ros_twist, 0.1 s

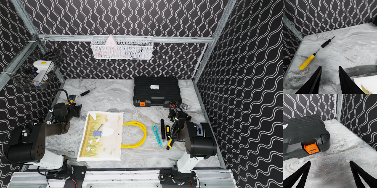R 386 -354 61, 87 -26 -41, -31 -95 -6, 92. L 386 342 100, 90 -1 -43, -8 -99 -14, 38. Camera -133 -84 893, 63 0 -78, 4 -100 3

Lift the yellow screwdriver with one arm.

right_twist: {linear: {x: 0.000, y: 0.000, z: 0.000}, angular: {x: 0.00, y: 0.00, z: 0.00}}
right_gripper: {position: 0.092}
left_twist: {linear: {x: 0.006, y: 0.261, z: -0.037}, angular: {x: 0.46, y: 0.47, z: -0.53}}
left_gripper: {position: 0.038}
